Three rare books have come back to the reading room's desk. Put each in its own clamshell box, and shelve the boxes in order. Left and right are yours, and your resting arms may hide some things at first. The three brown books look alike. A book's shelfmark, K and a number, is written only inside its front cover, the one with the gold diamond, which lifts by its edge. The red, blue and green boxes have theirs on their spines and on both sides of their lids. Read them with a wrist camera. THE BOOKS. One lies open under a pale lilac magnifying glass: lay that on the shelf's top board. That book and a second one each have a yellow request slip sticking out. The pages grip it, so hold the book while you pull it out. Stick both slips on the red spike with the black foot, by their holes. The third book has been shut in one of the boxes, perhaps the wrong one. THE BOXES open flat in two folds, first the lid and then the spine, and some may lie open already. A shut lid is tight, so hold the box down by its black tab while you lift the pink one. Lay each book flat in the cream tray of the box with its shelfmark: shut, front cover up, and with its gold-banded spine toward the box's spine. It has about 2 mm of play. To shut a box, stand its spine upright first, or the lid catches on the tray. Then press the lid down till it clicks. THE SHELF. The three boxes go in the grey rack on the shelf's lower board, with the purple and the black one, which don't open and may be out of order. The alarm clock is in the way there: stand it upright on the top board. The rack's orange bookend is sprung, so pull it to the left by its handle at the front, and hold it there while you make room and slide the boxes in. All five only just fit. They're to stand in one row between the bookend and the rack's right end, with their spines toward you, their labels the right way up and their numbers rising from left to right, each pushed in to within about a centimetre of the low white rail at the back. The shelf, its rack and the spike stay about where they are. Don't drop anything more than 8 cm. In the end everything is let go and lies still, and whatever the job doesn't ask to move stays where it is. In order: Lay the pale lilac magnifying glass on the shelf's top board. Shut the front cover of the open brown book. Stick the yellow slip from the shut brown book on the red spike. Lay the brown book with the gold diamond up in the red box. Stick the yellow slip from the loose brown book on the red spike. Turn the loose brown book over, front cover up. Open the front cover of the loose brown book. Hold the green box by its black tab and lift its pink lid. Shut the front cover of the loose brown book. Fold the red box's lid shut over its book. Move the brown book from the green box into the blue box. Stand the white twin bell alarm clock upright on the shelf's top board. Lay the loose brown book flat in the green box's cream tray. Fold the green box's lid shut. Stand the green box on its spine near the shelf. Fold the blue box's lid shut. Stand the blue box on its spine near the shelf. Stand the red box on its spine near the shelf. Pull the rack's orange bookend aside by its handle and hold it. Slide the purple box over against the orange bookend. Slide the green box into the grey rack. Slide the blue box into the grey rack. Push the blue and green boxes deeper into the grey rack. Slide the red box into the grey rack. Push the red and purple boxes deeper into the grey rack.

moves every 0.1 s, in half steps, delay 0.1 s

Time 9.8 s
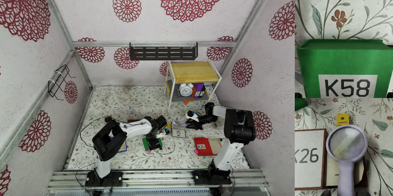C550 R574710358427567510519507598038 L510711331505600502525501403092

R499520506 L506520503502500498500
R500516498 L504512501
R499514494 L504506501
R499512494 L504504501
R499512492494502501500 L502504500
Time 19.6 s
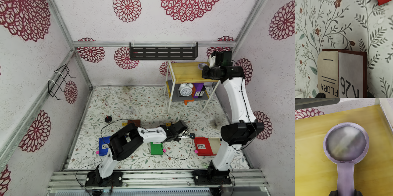C550 R592629402503564577599508490021 L557698350546576547487558420041

R498538522492500501490 L491498531431506513500
R500536522492500501490 L483536528431508511500
R499530518494500499490 L477548529434508505500
R499526516494500499524 L481552531455506503500
R499524516496500499524 L494548535474506500500
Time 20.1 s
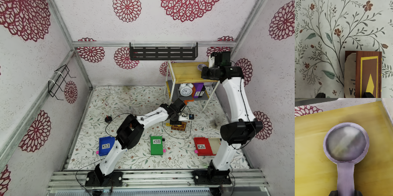C550 R592631403503565576599507490027 L557699366547586521488530405041

R500524514494500501517 L503546521486506500500
R500526514494500501500 L506544513492506501500
R499508494 L506540501494504501500
R498486473 L508536499
R496462428498498502500 L503522494496504499500
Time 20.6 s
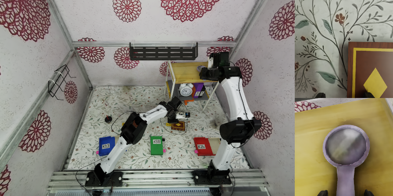C550 R592634404503568574599507489044 L556709370546587517487525404041

R492448389497496504500 L496520489493504503500
R480480367493488507489 L489496480489504506500
R467518362490482509489 L484474475486504508500
R455578383482478511489 L461442467481506507500
R448614410478474512495 L441414466479506507500
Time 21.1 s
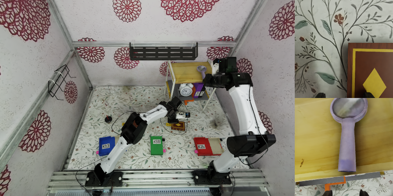C550 R589636381497573568599510494031 L556707370545588514486523404041

R442628437475472514493 L409434462473504506500
R440628447475470516500 L392444466473504502500
R439620455479470517500 L400470467476502500500
R436618457481468517500 L418498468478502500500
R436618459481468519500 L459518469484504501500
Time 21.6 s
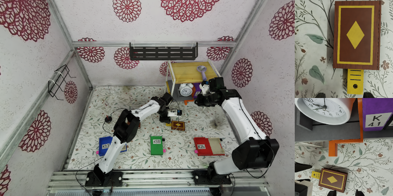C550 R580667369481587546598518507025 L538705367541591502488507401041

R436620459481470519500 L485522469490504500500
R438622461479470519500 L503500480496504497500
R439630463475472518500 L509488485499504496500
R452618472479478515500 L508480487499504496500
R463600478486482512500 L507480485497504495500
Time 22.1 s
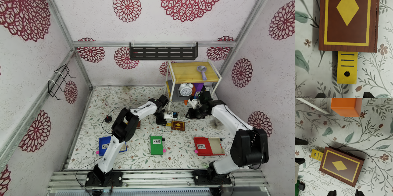C550 R571691361468591527594528517025 L535710366539592499488504401041

R476576484491490507500 L505482483496504497500
R486564485493494505500 L505482483496504497500
R490540488495496503500 L503482484
R491522490 L500484486
R493506495 L497484491
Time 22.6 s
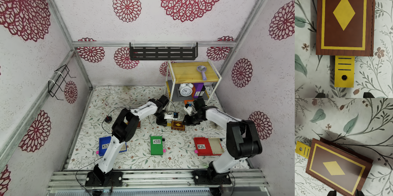C550 R569706358465591520593532519025 L536710365540592497486503401041

R493504495 L499486496
R493504495 L498492498
R493504495
R493504495
R493504495
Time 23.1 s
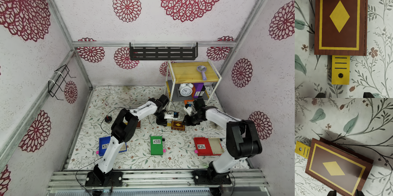C550 R569706358464591520593532519025 L535708364541591497486503401041

R495502495
R499502496
hold
hold
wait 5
R505518507504504490482
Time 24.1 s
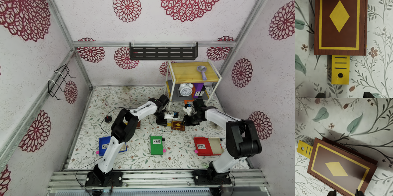C550 R568706358463591519592533520025 L535708364540591497486503401041

R507536517509508481482
R509546510505508481486
R510544502501506484500
R517534493494508487500 L507516505
R523532484490508488500 L514528511502502498500
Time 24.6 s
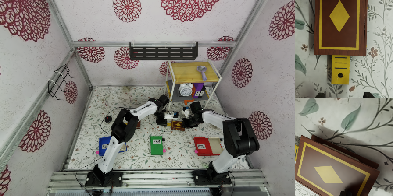C550 R567712357468593519594528521000 L535708364540591497486503401041

R527540474486508485500 L518538511
R530548465481508483500 L520550512
R534558455477508482500 L515556507498502502500
R540566446473508479500 L510552504
R543574438469508479500 L507538505
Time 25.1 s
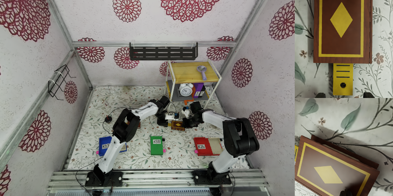C550 R567712357468593519594528521000 L538711364541591497485504401041

R544580432466510476500 L505526505
R544580434466510476500 L505524505
R543576436468510476500 L504524503
R543572438469508477500 L504526503
R543570440469508477500 L502526502
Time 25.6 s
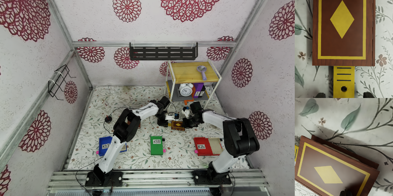C550 R567712357468593519594528521000 L538713365542591497485504401041

R543572440469508477500 L502522502
R543572440469508477500 L502512502
R543572440469508477500 L504502503
R543570440469508477500 L503496505
R543570440469508477500 L504496503
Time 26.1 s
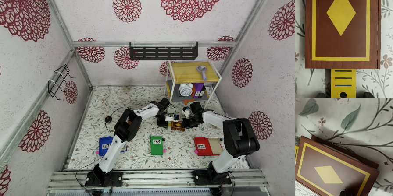C550 R567712357468593519594528521000 L538716365540591496485502401041

R543570440469508477500 L502496502
R543572438469508477500
R543572438469508477500
R543572438469508477500
R543570440469508477500
R543570440469508477500 L498502500500500502474
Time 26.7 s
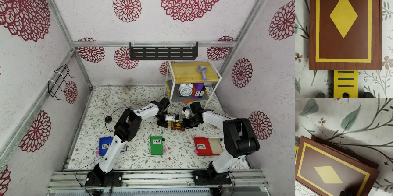C550 R567712357468593519594528521000 L538715365541591497485503401041

R543570440469508477500 L498502500500500502474
R543570440469508477500 L496502497499500504486
R543570440469508477500 L492504497499500506492
R543572438469508477500 L482508499500500512492
R543572438469508477500 L472510499501500518492
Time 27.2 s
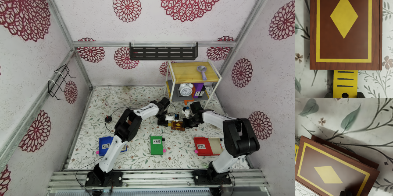C550 R567712357468593519594528521000 L538715365541591496484503401023

R543572438469508477500 L465510502501500518490
R543570440469508477500 L459512505503500519490
R543570440469508477500 L451512504501500516490
R543570440469508477500 L440512504502500514490
R543570440469508477500 L430512504501500516490
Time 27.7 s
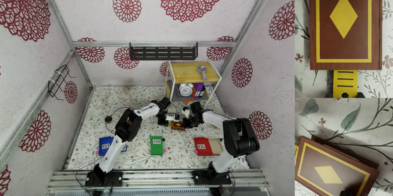C550 R567712357468593519594528521000 L539715365539592497483504402023

R543572440469508477500 L418512506501500518490
R543572438469508477500 L408510507501498520490
R543572438469508477500 L397510507498496524490
R543570440470508475500 L398510505498494526490
R545570441470508475500 L406510504498494526490
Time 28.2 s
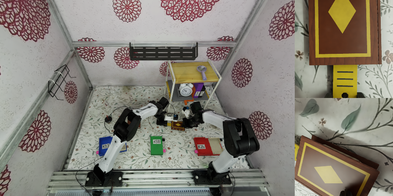C550 R567712357467592520594529520000 L536715366542591497481505402023

R545572439470508475500 L425510501498494524490
R545572439470508475500 L437510499500494522490
R545572439470508475500 L439510500498492522490
R545572441470508475500 L440510498498492522490
R545572441470508475500 L443510499498494522490
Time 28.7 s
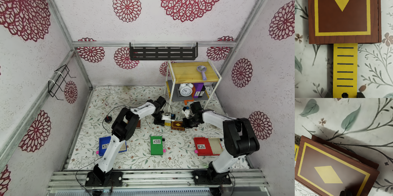C550 R567712357467592520594529520000 L532715367540592496481504402023

R545572441470508475500 L456510499499494518490
R543572440470508475500 L489502496501498506490
R545572439470508475500 L507502493
R545572439470508475500 L511502494
R545570441470508475500 L511502496
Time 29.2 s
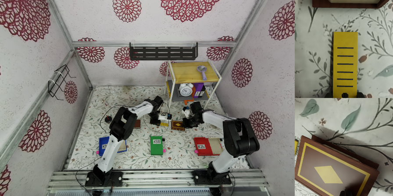C550 R567712357467592520594529520000 L524716367531595497484502401023

R545572441470508475500 L511502498
R545572441470508475500 L511502498
R545572439470508475500 L509502497
R543572438470508475500 L509502497
R533552449475506482500 L496472497498498500490
R521532459482504489500 L484442499498496500490
R513518462487500492500 L439424510501474496490
R506502466490494496500 L400408528506452491490
R504488464495472491514 L366410538511432486490
R502476462499452484511 L355416555515422482490
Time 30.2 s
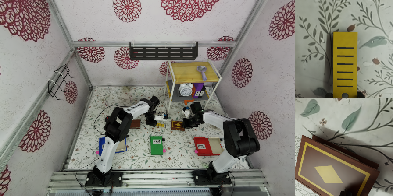C550 R567712357467592520593529522002 L512711364525597498497499400023

R497468467504428476525 L357432553515422482490
R497464481511414471516 L364442550515424484490
R491464505519402471528 L362444548515424484490
R491476515519394469519 L360442547517424485490
R493490515518392468529 L356440549519422485490
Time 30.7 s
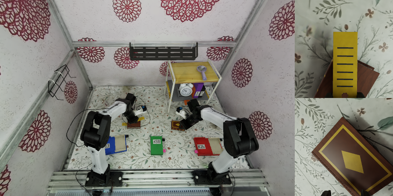C550 R563707355471595511571514569046 L474703366522597514551501414023

R494494513516394468519 L354440548518424487490
R493492515517402470523 L352442546518424489490
R492490521517412474513 L351444544518424489490
R497500520511438482513 L357446545520428491490
R501512518506462487507 L362444546522434492490
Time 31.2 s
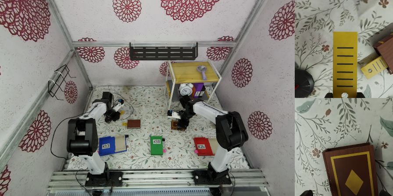C550 R559707359479598507526499597079 L444698369513596525585502447023

R505512509502480490500 L395460547523450494490
R505504507501490492500 L422468554525464494490
R505494509503496494500 L459488550523482496490
R504490511505498497500 L483510540519492495490
R502490511 L494512534515498494490
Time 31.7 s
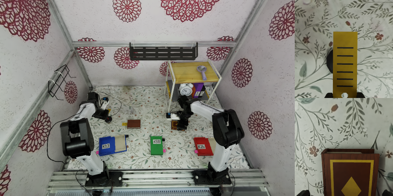C550 R559710360482598505514498599084 L427698370506595531596503473023

R503490509 L497506530513500494490
R503492509 L496490536515500496490
R503494505 L496488534515500496490
R502496500 L497488532513500496490
L497488530513500496490
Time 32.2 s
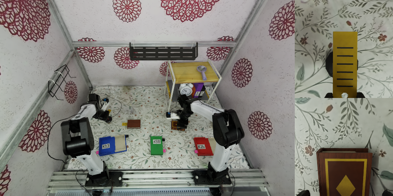C550 R559709361483598507513495599084 L427701370506595531596503473023

R501498496 L497488528513500496490
L498488522511500496490
L499488516507500495490
L502490511
L501492506
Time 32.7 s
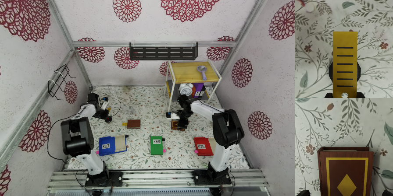C550 R560709361483598506513496599084 L426700373507593535596503473023

L501494504
hold
hold
hold
hold
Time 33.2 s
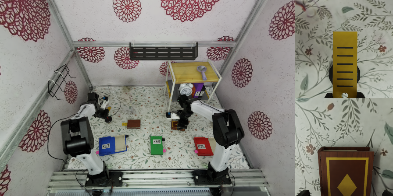C550 R560709361483598506513496599084 L427699374508593536596502473023

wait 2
R499514506 L503504496
R498530512504500501500 L503508494
R498544510 L503508494
R499558504 L503508494
R503564492 L503508494
R506560489494500499500 L503508494
R506542491494500499500 L503508494
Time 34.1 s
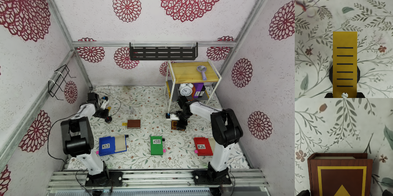C550 R559714362482598509513494599084 L427699374508593536596502473023

R506532491494500499500 L503506494
R506526489494500499500 L501504496
R506526489494502497500
R506526489494502497500
R506526489494500499500
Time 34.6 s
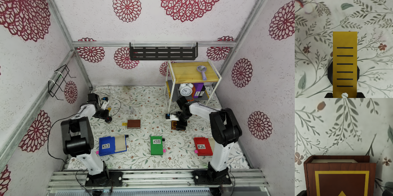C550 R559715362482598509513494599084 L427700373508593535596502474023

R506526489494500497472
R506522489494500497472
R503514494496502499485
R503510496498500500491
R503510496498500500491
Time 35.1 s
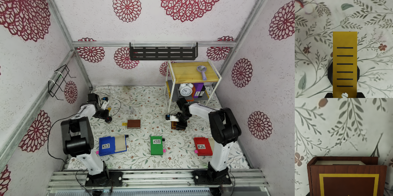C550 R559717361483598507513495599066 L427700373508593535596502474023

R503510496498500500491
R503510496
R503510496
R504512490496500499490
R506512487494500497490
R507488483492502497490
R510464479490502496490
R509440483492504497490
R510416490494508497490
R533416483502532498490
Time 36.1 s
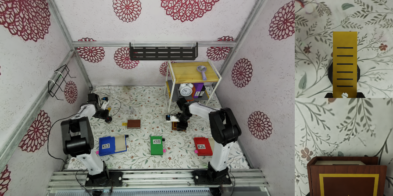C550 R560715359485599502513500599066 L427700373508593535596502474023

R562424470507556497490
R598446434501580494490
R627468410493598491490
R635480397490604490490
R635482397490606488490
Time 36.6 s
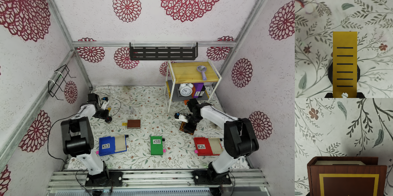C550 R578706346491599506556500583066 L427700373508593535596502474023

R630482400492604488490
R630484400492602488490
R626486402491600490490
R624488405493596491490
R604498426497578491490
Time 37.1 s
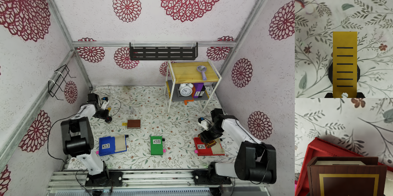C550 R604704326500600504596499529066 L427700373508593536596502474023

R584510445500562490490
R546528465499536494490
R519540481498516498490
R507528495502506498490
R508512503
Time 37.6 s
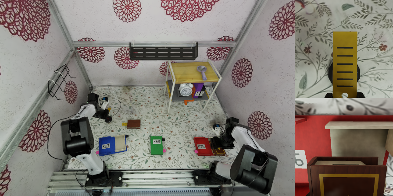C550 R613709317502600499600498503066 L427700373508593536596502474023

R509498510507502495490
R509494510507502495490
R505496505
R506494503
R504494503
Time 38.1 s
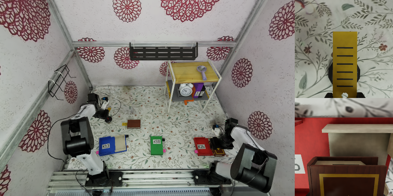C550 R614711318503600501600497503066 L427700373508593536596502474023

R504494503
R504498501
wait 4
R508500512 L500508498498500500490
R514502523500502500490 L500518498494500499490
R515502531 L501526496492500499490
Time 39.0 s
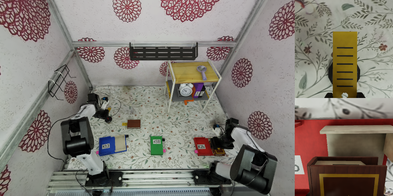C550 R614710318503600502600497502066 L427700373508593536596502474023

R516500539 L501534496490500498490
R513496545 L501534494490500498490
R509494544 L501532496490500498490
R505494533 L501526496492500499490
R502496523 L501524496492500499490
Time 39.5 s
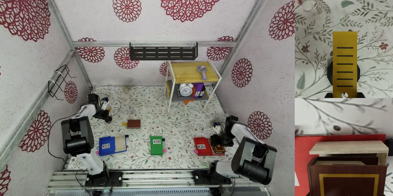C550 R616711323503600501600497501066 L427702373508594534596501474023

R502496514 L501524496492500499490
R502496512 L500524498492500499490
R502496512 L500520498494500499490
R500496512 L500508500
R500496510
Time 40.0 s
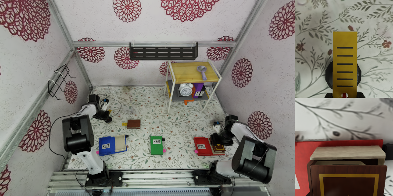C550 R616711324503600502600497500066 L427705372509595531596500474023

R501498506
hold
hold
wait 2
R500508510
R503518519504498499490
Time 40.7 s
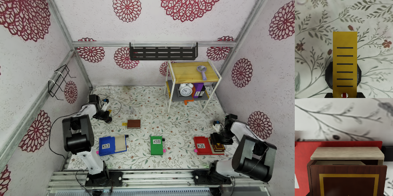C550 R617711325504600502600496501066 L427705372509595531596500474023

R501524520510496500490
R501526518514496500490
R497526506522496502490
R495526495528496503490
R492520486522496504490
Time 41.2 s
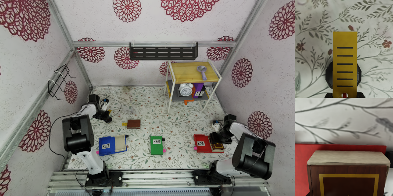C550 R617714328505599509600495501066 L427705372509595531596500474023

R491516482508498503490
R492510488502496502515
R491508492502496502515
R499508492502494502512
R506508491502494502500
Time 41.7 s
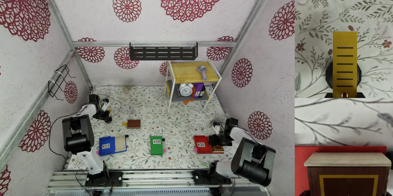C550 R617716327505599514600495501080 L427705372509595531596500474023

R512508490
R514508492499498504500
R504508489497498506500
R496506485495498505500
R491478484495498505500
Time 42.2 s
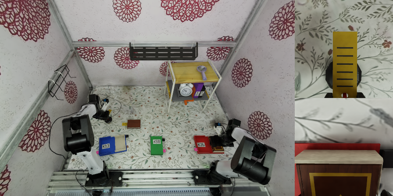C550 R620716326504599514600496502080 L427705372509595531596500474023

R489454482493500505500
R488428488497502506500
R488418490499506504500
R449438502501506508496 L498512512506500501490
R413462512500506512500 L496524524513500504490
